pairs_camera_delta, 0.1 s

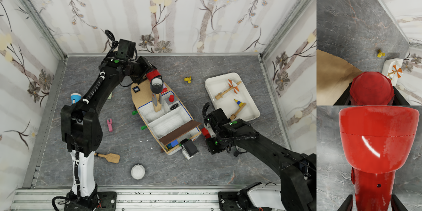R 252 185 843, 0 42 91, 93 -34 15, 51. L -36 -148 860, 59 -4 81, 63 -61 -49, 56. Camera 858, 0 -45 -89

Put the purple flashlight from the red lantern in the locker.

R: position x=+1 y=-20 z=-37 rotation rx=+0.0 ry=-1.1 rz=-0.1 grip=+1 | L: position x=-3 y=-23 z=-31 rotation rx=+0.3 ry=+0.5 rz=-1.2 grip=-40
